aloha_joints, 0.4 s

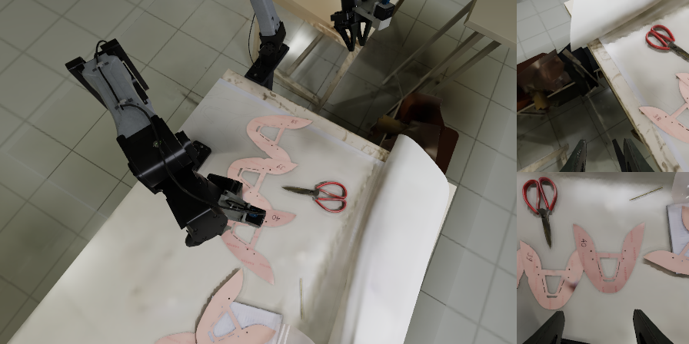R joints -22 71 78 -77 -13 -30, 247 -318 236, 40 9 -91, 18 -98 -2, 64. L joints 9 67 72 -63 23 31, 284 241 250, 55 -31 -78, -48 -88 1, 36. Camera 342 -362 787, -16 26 -95, 85 53 0
[0.165, 1.167, 1.264, -1.105, 0.406, 0.543, 0.39, -0.385, 1.242, 1.366, -1.348, -0.234, -0.525, 0.69]

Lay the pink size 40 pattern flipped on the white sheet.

[0.165, 1.167, 1.264, -1.105, 0.406, 0.543, 0.39, -0.384, 1.237, 1.371, -1.343, -0.229, -0.525, 0.70]
